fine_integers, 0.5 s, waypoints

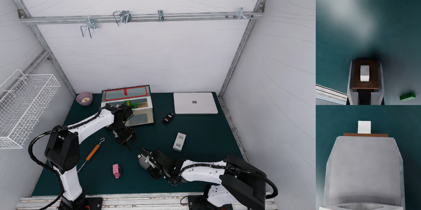R 173 -31 41, 39 50 -77, 79 -62 0, 58. L 258 70 104, -27 -36 -89, 79 -62 1, 42. Camera -129 -75 856, 67 0 -74, -2 -100 -2
17341,-3078,4075,-24316,-11875,-8762,5813,25762,7033,10355,25835,12521,-6092,4222

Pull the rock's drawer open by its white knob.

17342,-3077,4076,-24317,-11874,-8762,1722,23318,4673,5097,25911,12460,-6245,4246
